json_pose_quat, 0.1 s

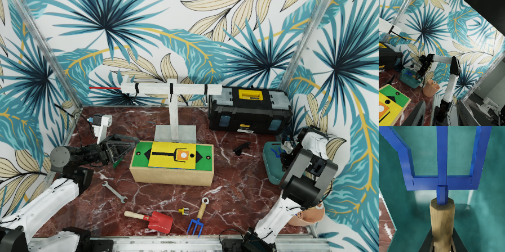R 300 -512 76, -1 1 -100, 0 -100 -1, 20. L 240 96 369, 15 -96 21, -80 1 60, 43. Camera -108 -64 896, 62 -2 -78, 0 -100 2
{"right": {"position": [0.300, -0.512, 0.076], "rotation": [0.006, -1.000, -0.002, 0.007], "gripper": 0.020}, "left": {"position": [0.240, 0.096, 0.369], "rotation": [0.672, 0.583, -0.230, 0.395], "gripper": 0.043}}

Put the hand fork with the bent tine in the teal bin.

{"right": {"position": [0.311, -0.517, 0.052], "rotation": [-0.003, -1.000, -0.006, -0.008], "gripper": 0.000}, "left": {"rotation": [0.672, 0.583, -0.230, 0.394], "gripper": 0.044}}
